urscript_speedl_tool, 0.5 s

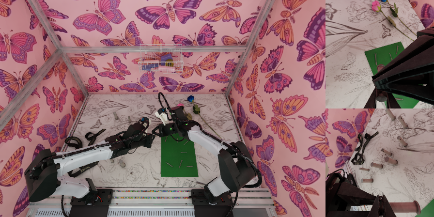R -53 706 411, -83 54 15, 53 67 52, 5. L -59 724 391, 54 64 54, 84 -37 -41, 13. Camera 882, 0 78 63, 100 1 0

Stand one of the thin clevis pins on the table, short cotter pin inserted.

speedl(in_tool([-0.011, -0.001, 0.001, 0.00, 0.01, -0.01]), a=5) # right
rq_move(255) # right
speedl(in_tool([0.001, 0.000, -0.001, 0.00, 0.00, 0.00]), a=5) # left
rq_move(255) # left
